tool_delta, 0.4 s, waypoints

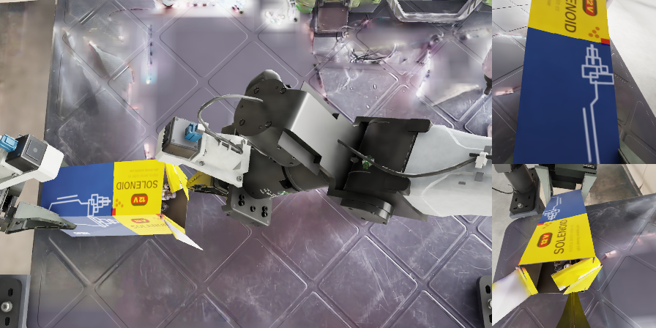R -62 605 133, -77 63 -2, 10 15 98, 0. L -222 654 122, 85 47 -24, -13 -25 -96, 56. Camera 710, -1 97 25, 100 1 0

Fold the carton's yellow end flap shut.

R519498496499504498500 L500500500500500500496
